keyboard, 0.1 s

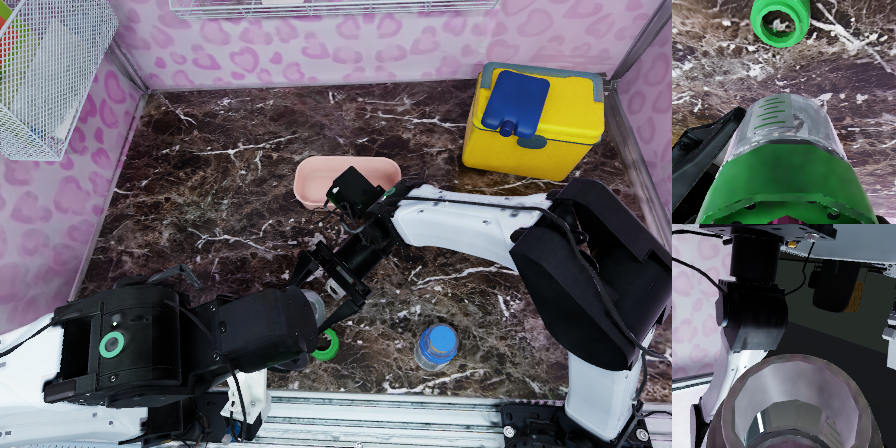R -91 551 149, -73 18 -66, 68 15 -72, 66. L -110 498 122, 21 90 39, -97 12 23, 68. Camera 699, -7 88 46, 100 8 0

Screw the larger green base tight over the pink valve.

R> a1 r2 s1 q1 j1 x42 L> a1 r2 s1 x41
